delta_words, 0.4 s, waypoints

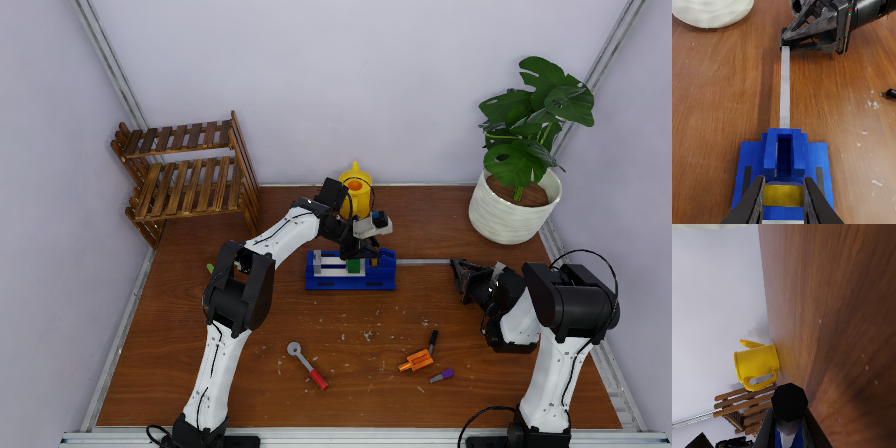R 307 837 530, -34 25 91, 0 96 -26, 19. L 89 783 543, 78 63 -2, -2 0 -100, 28. Camera 882, -1 78 63, 100 1 0

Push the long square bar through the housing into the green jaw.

R left 13 down 1 near 1 ccw 1 close 2 L right 0 tipaway 0 close 3
